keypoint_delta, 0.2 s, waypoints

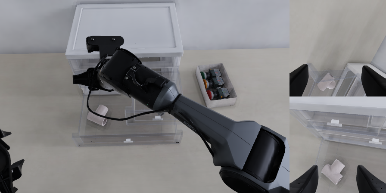R -106 464 370, -29 79 54, 95 20 23, 46. L -321 507 189, -10 79 60, -38 -59 71, 67. Camera 697, 0 83 56, 100 0 0

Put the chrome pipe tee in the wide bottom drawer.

R527487500497510483504506495 L500500500498498503501503496
